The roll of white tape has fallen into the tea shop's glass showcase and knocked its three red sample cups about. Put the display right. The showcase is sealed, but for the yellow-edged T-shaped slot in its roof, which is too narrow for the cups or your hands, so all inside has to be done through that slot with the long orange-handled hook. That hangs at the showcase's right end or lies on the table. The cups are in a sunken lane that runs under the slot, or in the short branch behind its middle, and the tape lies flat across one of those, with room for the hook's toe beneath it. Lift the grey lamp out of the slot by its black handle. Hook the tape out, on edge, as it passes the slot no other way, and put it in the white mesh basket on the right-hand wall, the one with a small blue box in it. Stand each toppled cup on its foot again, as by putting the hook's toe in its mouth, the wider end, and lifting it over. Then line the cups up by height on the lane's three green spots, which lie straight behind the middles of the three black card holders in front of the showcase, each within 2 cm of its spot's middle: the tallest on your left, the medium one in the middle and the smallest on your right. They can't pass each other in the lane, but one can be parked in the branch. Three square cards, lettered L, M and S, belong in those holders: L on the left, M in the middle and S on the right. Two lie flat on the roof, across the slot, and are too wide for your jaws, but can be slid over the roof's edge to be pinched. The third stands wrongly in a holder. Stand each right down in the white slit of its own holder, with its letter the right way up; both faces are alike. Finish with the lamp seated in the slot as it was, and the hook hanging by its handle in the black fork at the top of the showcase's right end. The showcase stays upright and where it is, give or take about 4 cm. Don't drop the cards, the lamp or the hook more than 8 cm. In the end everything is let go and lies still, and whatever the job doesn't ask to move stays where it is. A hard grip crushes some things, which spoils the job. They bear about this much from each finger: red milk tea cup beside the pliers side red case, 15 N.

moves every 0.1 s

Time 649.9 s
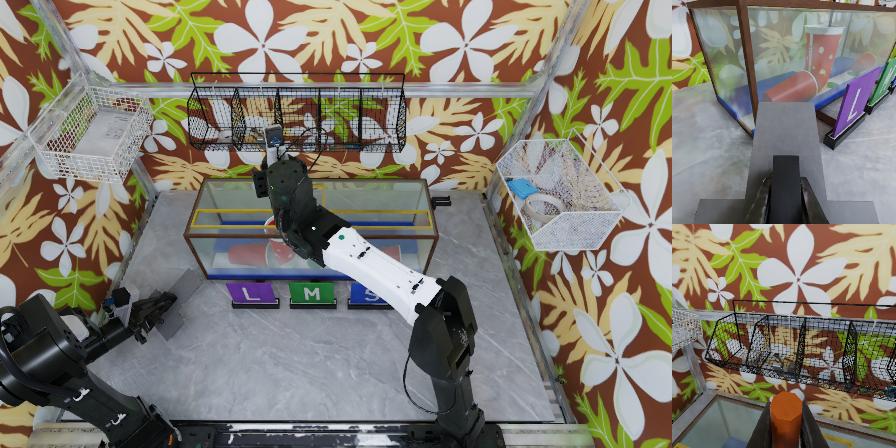C550 R469617395473499596596502527018 L399699354568516572573499431016

R495511507
R495511507
R495511507
R496511506
R499507503
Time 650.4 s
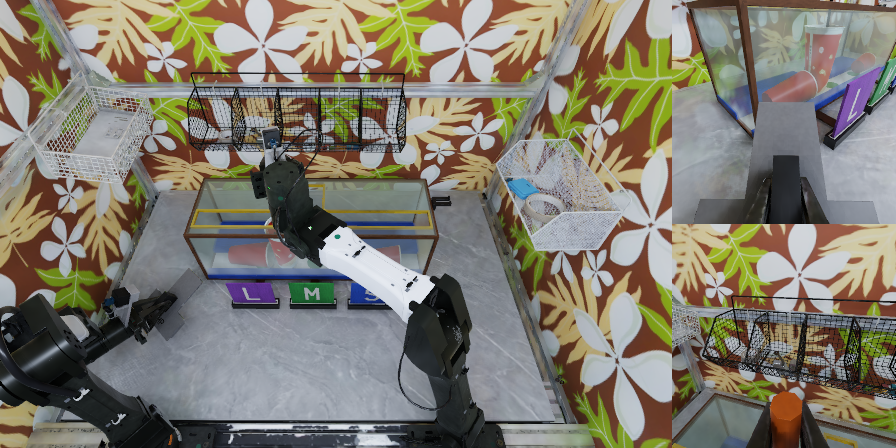C550 R468620397473500596596501527018 L399699354568516572573499431016

hold
R502498500
R501498500
R501498500
R501498500
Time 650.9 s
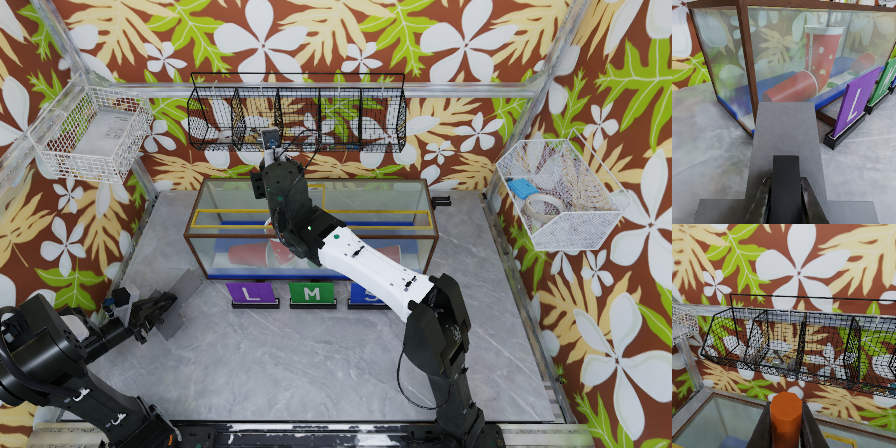C550 R468620397474501596596501526018 L399699354568516572573499431016

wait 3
R501506500500500501490
R501511501501500502490
R501519501502500503490
R502526501503500504490
R502532501502500503490
R503532501503500504490
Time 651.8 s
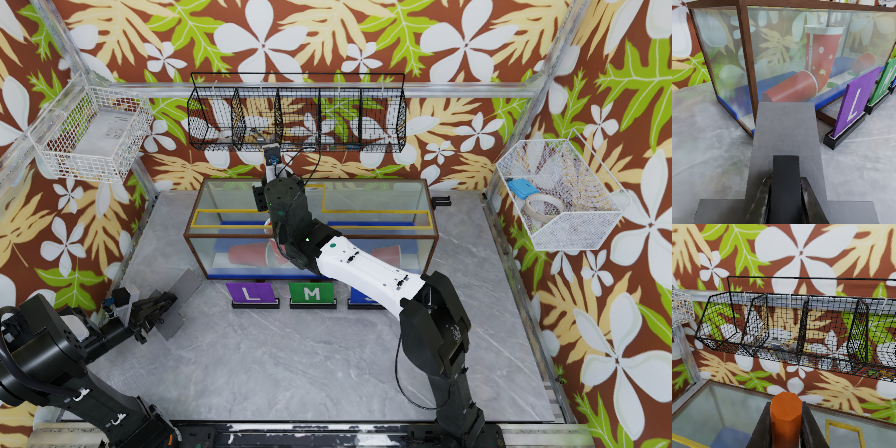C550 R467632398474502596596500526018 L399699354568516572573499431016

R503522500503500504490
R503522500502500503490
R502521501502500503490
R502525501
R501526502500500501490
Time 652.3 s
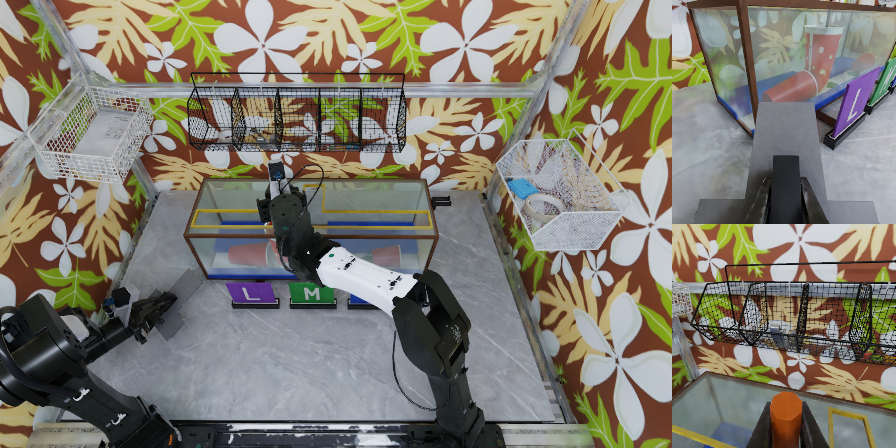C550 R468639397474500596596501526018 L399699354568516572573499431016

R501522502
R501521502
R501520502
R501521502
R501522502499501500490
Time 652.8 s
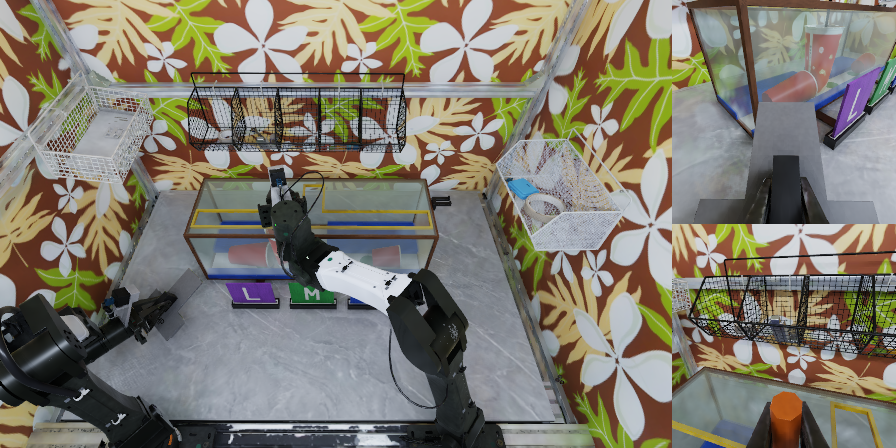C550 R468643397474499597596502526018 L399699354568516572573499431016

R501523502
R502522502
R502521501
R502518501
R502515501
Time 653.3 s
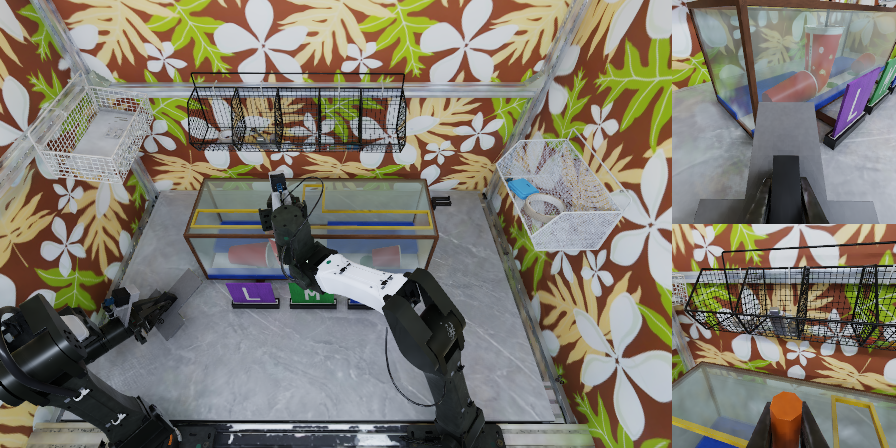C550 R468646397474500597597502526018 L399699354568516572573499431016

R501514501
R502513501
R501512501
R501508501
R501502501
